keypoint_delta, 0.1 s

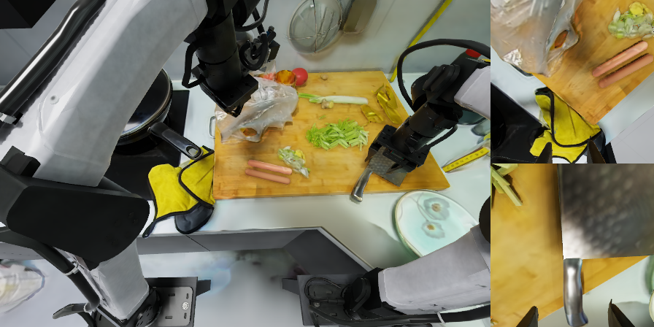R 346 454 250, -4 100 -4, 76 0 -64, 52. L -29 299 296, 8 98 20, 67 9 -73, 25. Camera 546, 0 87 48, 100 0 0

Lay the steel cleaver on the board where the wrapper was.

R494520492500501507506500500 L501503501496499502503500496
